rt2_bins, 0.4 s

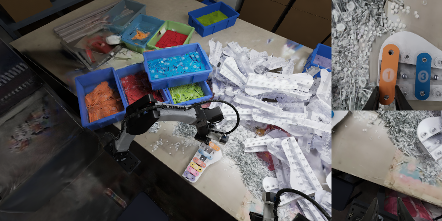R 161 -290 146, 36 16 -92, 40 -91 0, 29. L 334 -6 50, 5 -47 -88, -99 -13 2, 24. Camera -8 -3 823, 39 32 -87, 64 -77 0

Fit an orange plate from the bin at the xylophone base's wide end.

0 128 128 128 128 128 128 178 127 128 127 129 128 130 201
